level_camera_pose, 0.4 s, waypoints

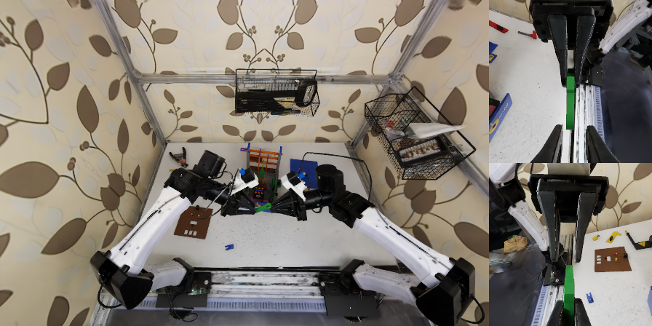R 88 583 292, -97 21 -12, -4 33 94, 8. L 17 575 287, 85 51 -16, 3 -34 -94, 24. Camera 889, -1 78 63, 100 1 0
R522646323403521488496533594008 L504644322585551484503466406024

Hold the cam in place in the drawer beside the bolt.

R522646323403521488496534594000 L507646322585551486505467406024
